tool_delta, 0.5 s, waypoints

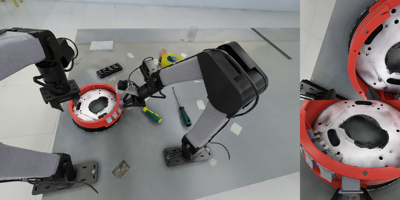R -70 496 325, -76 62 -17, -21 0 98, 24. L -270 431 258, -11 99 -10, 78 15 61, 40. Camera 555, 8 81 58, 100 -9 0

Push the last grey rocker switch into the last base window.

R501500501500500500476 L500500500499500500501
